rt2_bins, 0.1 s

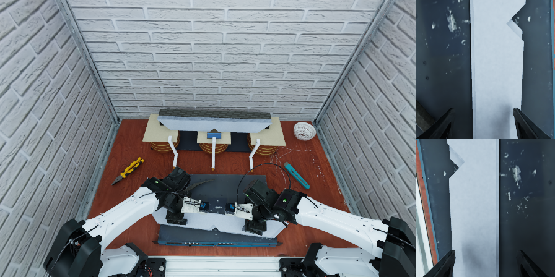R 147 -83 93, 11 35 -93, 99 -12 7, 70. L 172 135 87, 5 -33 -94, -99 12 -9, 69. Camera -118 64 890, 63 -1 -78, 0 -100 1

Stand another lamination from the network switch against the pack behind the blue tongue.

0 127 128 126 127 129 128 63 127 128 126 128 128 128 64
